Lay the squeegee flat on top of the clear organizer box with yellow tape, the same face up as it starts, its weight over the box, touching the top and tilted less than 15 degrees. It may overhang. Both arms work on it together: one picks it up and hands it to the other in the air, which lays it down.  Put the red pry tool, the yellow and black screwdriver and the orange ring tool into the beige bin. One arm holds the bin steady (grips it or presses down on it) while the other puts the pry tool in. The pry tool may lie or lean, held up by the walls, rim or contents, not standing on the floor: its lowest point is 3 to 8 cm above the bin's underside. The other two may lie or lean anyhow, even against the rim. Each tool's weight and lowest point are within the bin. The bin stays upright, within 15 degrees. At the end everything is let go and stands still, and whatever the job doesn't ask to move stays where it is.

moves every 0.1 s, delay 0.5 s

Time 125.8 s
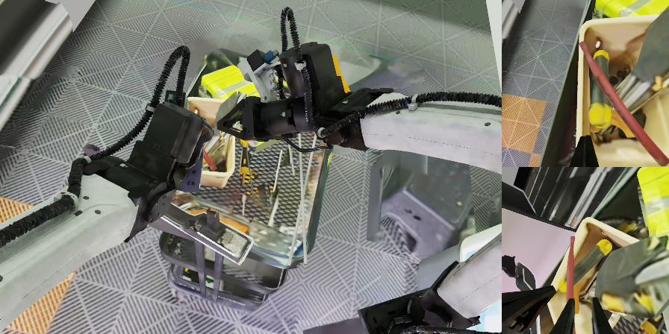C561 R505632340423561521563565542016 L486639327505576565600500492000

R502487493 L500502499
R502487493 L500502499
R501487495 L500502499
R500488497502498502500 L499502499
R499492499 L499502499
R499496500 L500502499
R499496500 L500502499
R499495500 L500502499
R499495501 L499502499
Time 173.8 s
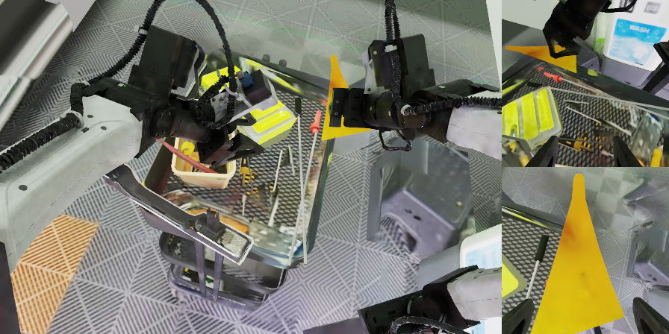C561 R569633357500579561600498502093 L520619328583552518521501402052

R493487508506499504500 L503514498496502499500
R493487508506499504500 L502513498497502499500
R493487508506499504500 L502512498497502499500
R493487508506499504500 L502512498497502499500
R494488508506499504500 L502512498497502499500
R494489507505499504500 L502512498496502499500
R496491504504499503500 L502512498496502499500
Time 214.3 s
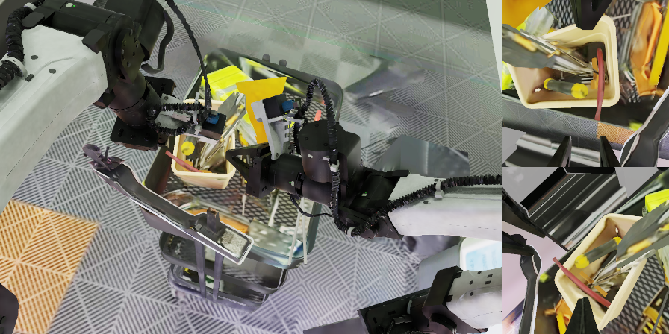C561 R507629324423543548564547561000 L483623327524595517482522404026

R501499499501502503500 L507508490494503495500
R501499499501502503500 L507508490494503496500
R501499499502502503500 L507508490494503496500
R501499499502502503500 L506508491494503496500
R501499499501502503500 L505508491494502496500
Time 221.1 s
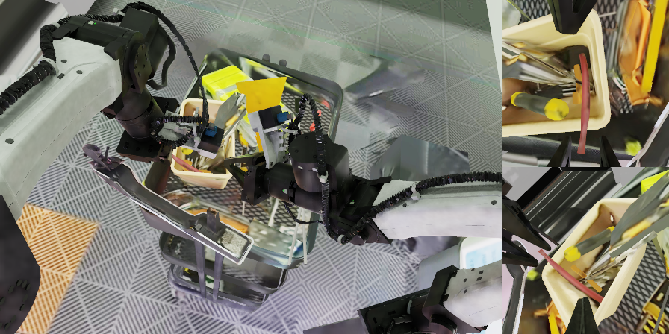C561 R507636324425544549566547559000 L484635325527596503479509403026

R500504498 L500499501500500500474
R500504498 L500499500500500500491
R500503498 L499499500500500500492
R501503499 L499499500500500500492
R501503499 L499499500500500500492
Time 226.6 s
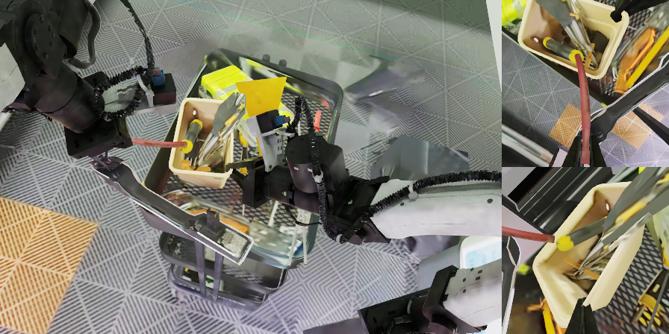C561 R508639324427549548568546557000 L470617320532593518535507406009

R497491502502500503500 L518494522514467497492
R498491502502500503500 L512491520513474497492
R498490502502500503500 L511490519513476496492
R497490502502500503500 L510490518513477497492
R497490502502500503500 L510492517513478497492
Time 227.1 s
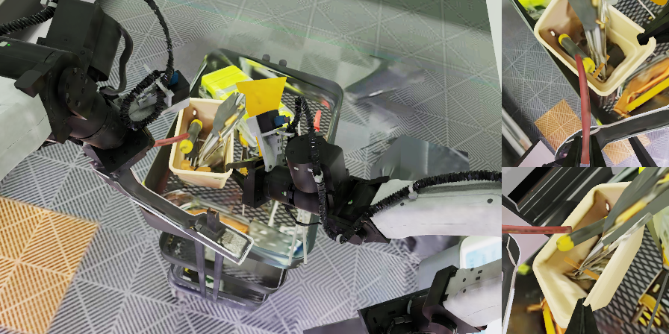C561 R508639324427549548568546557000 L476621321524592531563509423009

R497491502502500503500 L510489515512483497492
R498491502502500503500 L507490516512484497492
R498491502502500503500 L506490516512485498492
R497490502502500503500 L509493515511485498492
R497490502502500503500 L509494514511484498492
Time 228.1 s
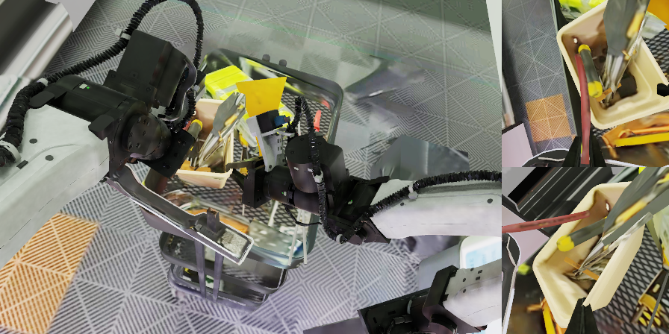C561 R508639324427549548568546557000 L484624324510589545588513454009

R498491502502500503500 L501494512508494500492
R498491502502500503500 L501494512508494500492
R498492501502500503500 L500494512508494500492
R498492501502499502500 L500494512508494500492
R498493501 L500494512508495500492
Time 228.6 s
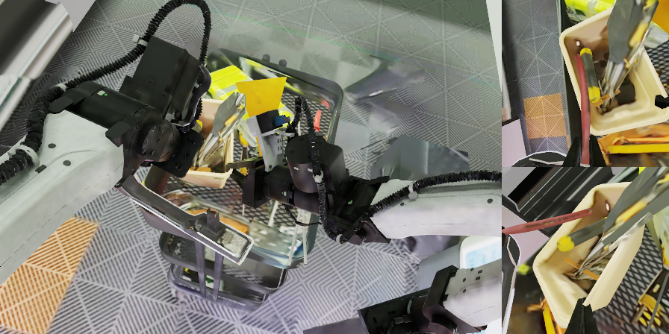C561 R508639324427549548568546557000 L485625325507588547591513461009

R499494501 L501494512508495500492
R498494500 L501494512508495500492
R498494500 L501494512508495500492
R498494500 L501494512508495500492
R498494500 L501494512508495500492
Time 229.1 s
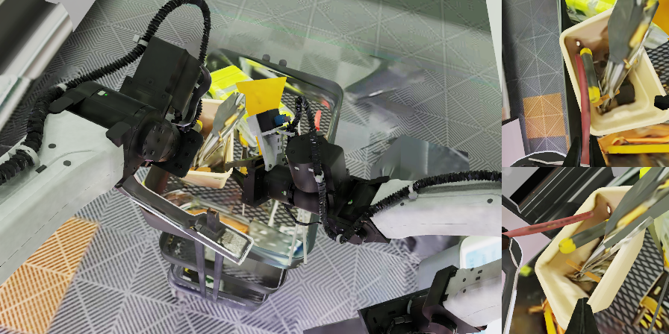C561 R508638324427548548568546558000 L485625325507588547591513462009

R498494500 L500495511507495501492
R498494500 L499496509506496501492
R498494500 L498497507504497500492
R499495500 L499498505503498500492
R499495501 L500498504
R499495501 L499498503
R499495500 L499498503
R499495500 L499498503
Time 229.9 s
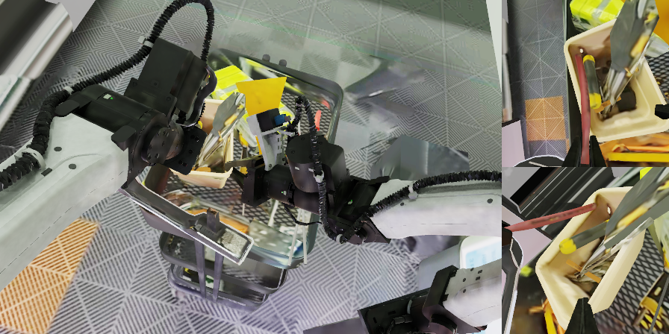C561 R508638324426548548568546558000 L486624327506586551592515465009

R499495500 L499498503
R499495500 L499499503
R499495500 L499499503
R499495501 L499499502
R499496501 L499499502
R499496500 L499499502
R499487500502500503500 L499499502
R499478501504500505500 L499498502
R499471501505500507500 L499499502
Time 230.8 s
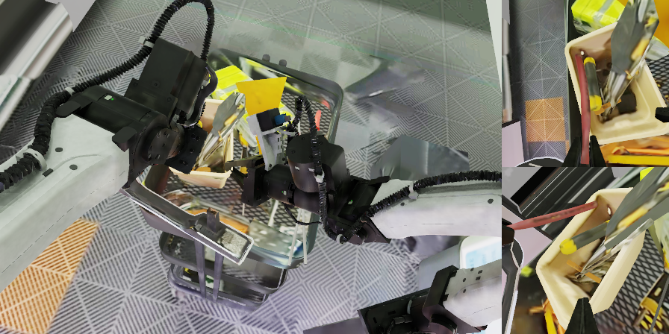C561 R508638324426548548567546558000 L486624327506585552593515466009

R499470501505500507500 L499499502
R500479500504500505500 L499499501
R500486500502500503500 L499499501
R493495504 L499499501
R485499509500500499500 L499499501
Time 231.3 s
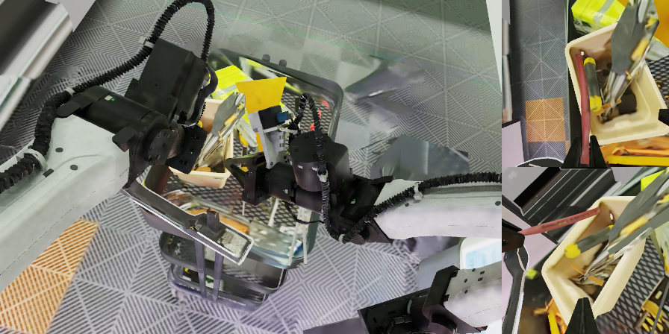C561 R507634324425544549566547559000 L486624327506585552593515466009

R486501508 L499499501
R492514505497500496500 L499499501
R499527500496500494500 L499499501
R500526499496500494500
R501526499496500494500
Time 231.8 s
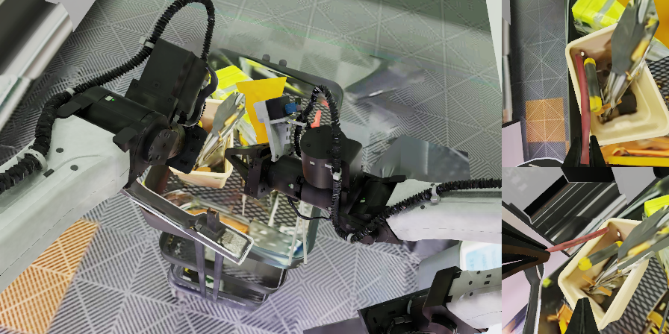C561 R506626325422537551563548561000 L486624327505585553593515466009

R501523498496500494500
R501523498496500494500
R501524498496500494500
R501524498496500494500
R501524498496500494500
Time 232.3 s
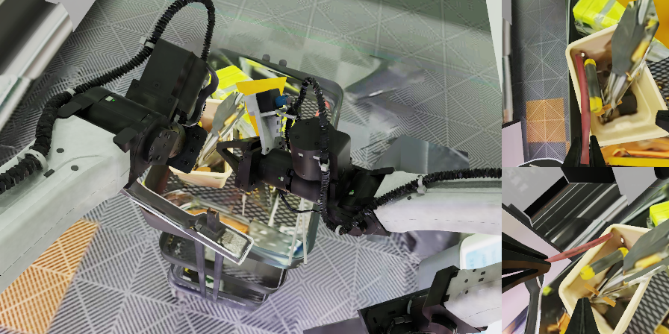C561 R503627327423538551563548561000 L486624328505585553593516466009

R501523498496500494500
R501522498496500495500
R501522498496500495500
R501520498497500495500
R501517498497500496500
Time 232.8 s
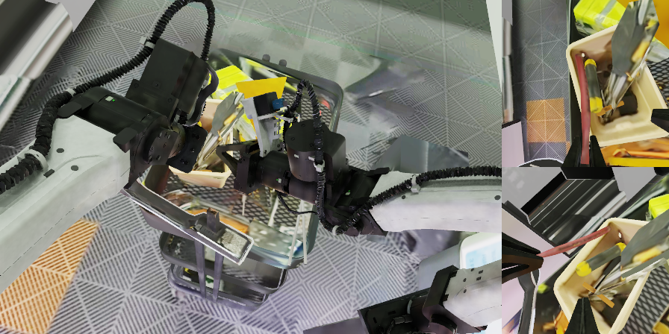C561 R503630327423540550564548560000 L486624328505584553593516467009

R501515498497500496500
R501515498497500496500
R501515498497500496500
R501515498497500496500
R501515498497500496500
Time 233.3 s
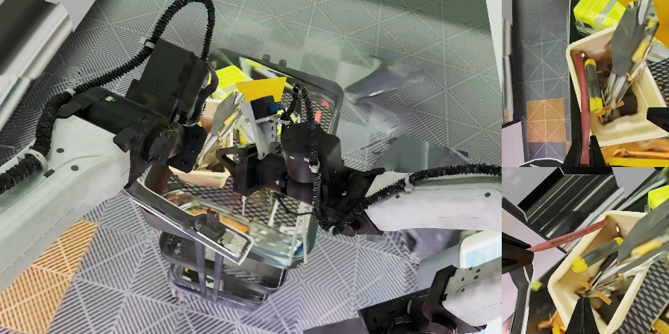C561 R503633327424543549565547559000 L486624328505584553593516467009

R501513498498500497500
R501509498498500498500
R502506499
R502506499
R502506499
R502506499
R502506499
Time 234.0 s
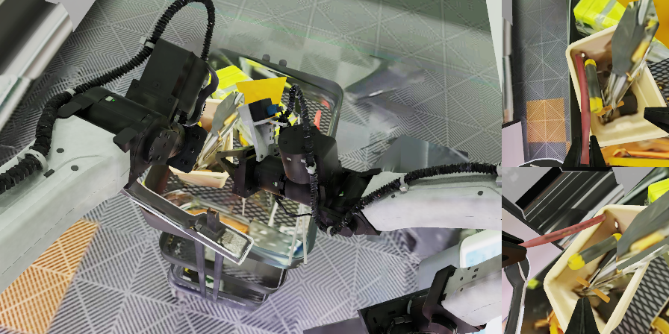C561 R503635327425544549566547559000 L486624328505584553593516467009

R502506499
R502506499
R502506499
R502506499
R502506499
R502506499
R502506499
R502506499
R502506499
R502505498
R502505498
R502505498
R502505498
R502505498 L499503500
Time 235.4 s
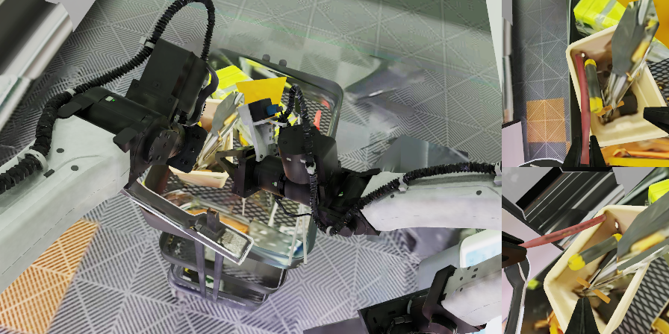C561 R503635327425544549566547559000 L486624328505584553593516467009

R502505498 L498506500498500501492
R502505498 L497510500
R502504498 L497512501497500502492
R502504498 L497512501497500502492
R502504498 L497515500496500502492
R502504498 L497518500495500502492
R502504498 L497518500495500502492
R502504499 L496518500495500503492
R502504499 L496518500495500503492
R502504499 L496518500495500503492
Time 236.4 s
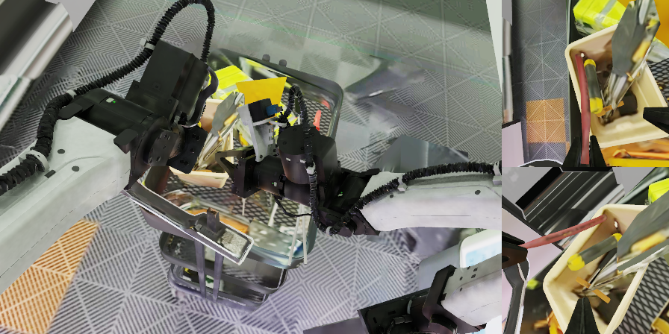C561 R503635327425544549566547559000 L486624328505584553593516467009

R502504499 L496517500495500503492
R502504499 L496515499496500503492
R502504499 L495512499496500503492
R502504499 L496511499497500503492
R502503499 L496511499497500503492
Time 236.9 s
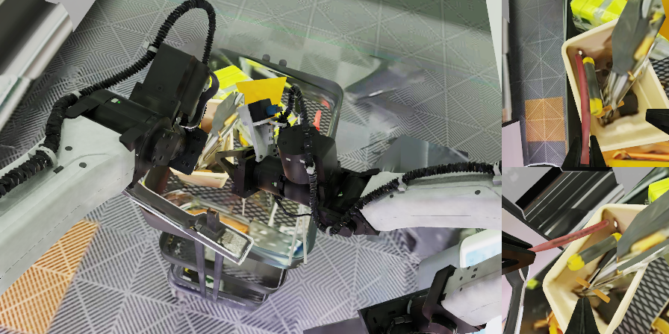C561 R503635327425544549566547559000 L486627328505586552593515466009

R502503499 L495511499497500503492
R501502499 L495511499497500503492
R501502499 L496511499497500503492
R501502499 L495511499497500503492
R501502499 L495511499497500503492
R501502499 L495511499497500503492
R501502499 L496511499497500503492
R501502499 L496511499497500503492
R501502499 L496510499497500502492
R501502499 L496509499497500502492
R501502499 L496509498497500502492
R501502499 L496509498497500502492
R501502499 L496509499497500502492
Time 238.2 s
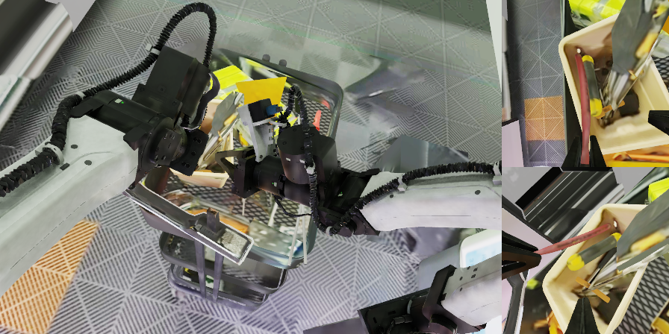C561 R503635327425544549566547559000 L487628328505586551593515466009

R501502499 L496509498497500502492
R501502499 L496509498497500502492
R501502499 L496509498497500502492
R501502499 L496509499497500502492
R501502499 L496509498497500502492
R501502499 L496508498497500502492
R501502499 L496507498497500502492
R501502499 L496506498498500502492
R501502499 L497505500499501501492
R501502499 L497504502501502500492
R501502499 L497505503501503500492
R501502499 L497505504501504500492
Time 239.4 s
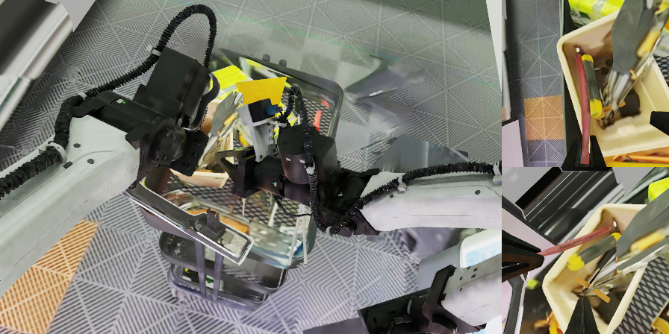C561 R503635327425544549566547559000 L487629328504587550593515466009

R501502499 L497503504501504500492
R501502499 L497503504501504500492
R501502499 L498502503501503500492
R501502499 L499500502
R501502499
R501502499
R501502499
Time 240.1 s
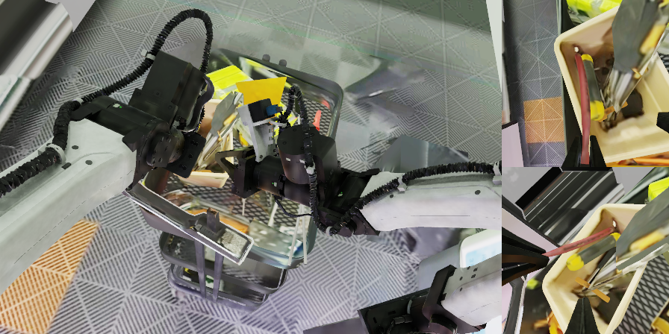C561 R503635327425544549566547559000 L486632329506586550592515463009

R501502499
L499499502
R501502499
R501502499
R501502499
R501502499
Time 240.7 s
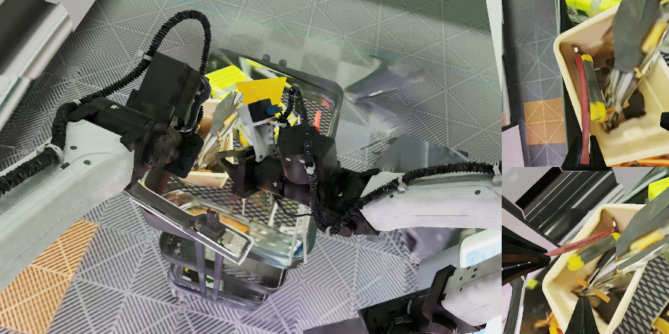C561 R503635327425544549566547559000 L485632329507586550591515462009

R501502499 L501499501501500500514
R501502499
R501502499
R501502499 L505498500501501499489
R501502499 L506498500501501499488
R501502499 L505498500501501500493
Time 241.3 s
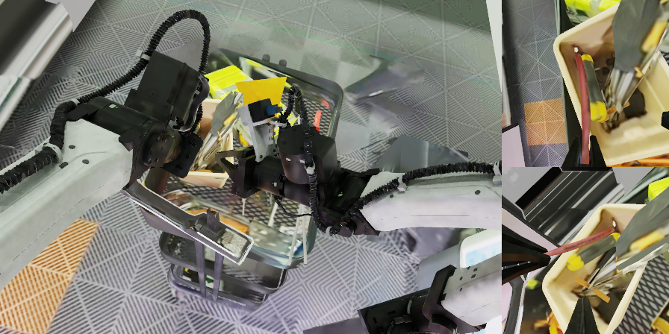C561 R503635327425544549566547559000 L485632329507586550591515461009

R501502499 L505498500
R501502499 L505498500
R501502500 L505498500
R501502499 L505498500501501499506
R501502499 L505498500501501499506
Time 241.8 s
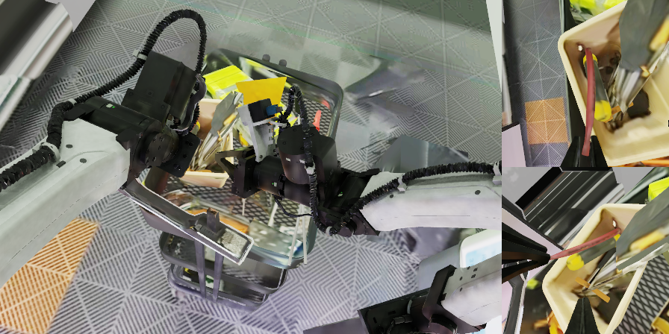C561 R503635327425544549566547559000 L484632329506586550591516462010

R501502499 L505498500
R501502499 L505499499
R501502499 L505499499
R501502499 L505499499
R501502500 L505499499500501499512
R501502499 L505499499500501499512
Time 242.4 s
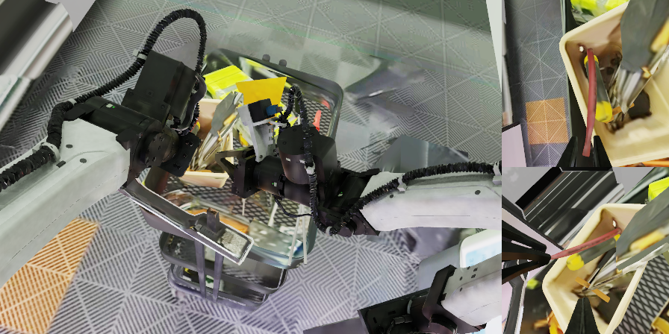C561 R503635327425544549566547559000 L484632330506586551591516462015

R501502499 L504499499500501499506
R501502500 L503499500
R501502500 L503499499
R501502499 L504499499
R501502500 L504488499503501498500
R501502500 L504478499505501497500
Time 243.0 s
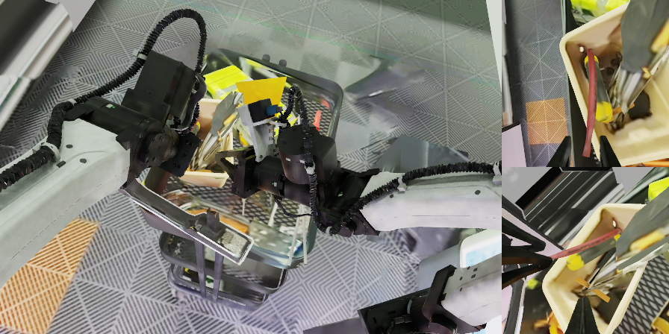C561 R503635327425544549566547559000 L484632330506586551591516462027

R501502499 L503465499508501496500
R501502500 L503454498511501495500
R501502500 L500449492510501495500
R501502499 L498451487507501496500
R501502499 L493461475503500495513
R501502500 L489470463500499494513
R501502499 L491479465499499494507
R501502500 L489484461497498492500
R501502500 L489489463496498491500
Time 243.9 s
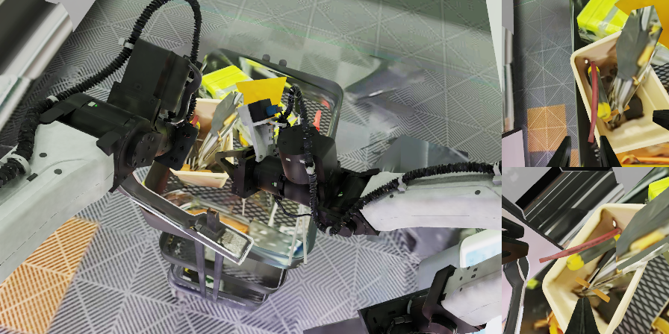C561 R503635327425544549566547559000 L484622330509581558592516464027

R501502499 L489491461495498491500
R501502500 L495492470496499492500
R501502500 L498492474497500492500
R501502499 L499495476496500492500
R501502499 L498496475496500492500
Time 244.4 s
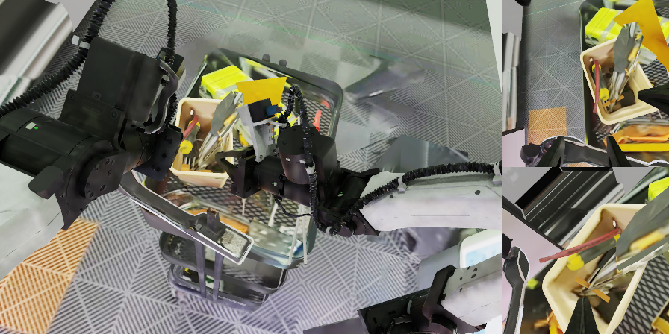C561 R503635327425544549566547559000 L479612319510578562593514467039

L499493477497500492500
R501502499 L500494480497500493500
R501502500 L501495481497500493500
R501502500 L501497482497501494500
L501497482497501494500
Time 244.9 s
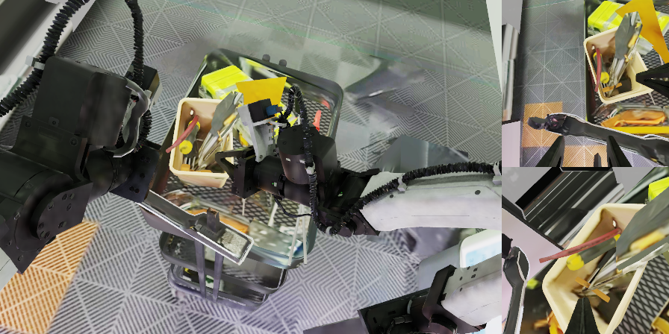C561 R503635327425544549566547559000 L475609312512578562595510469039

R501502499 L501495482497501493500
R501502500 L502496485497501494500
R501502500 L503497487497501494500
R501502499 L504499489497501495500
L504499490497501495500
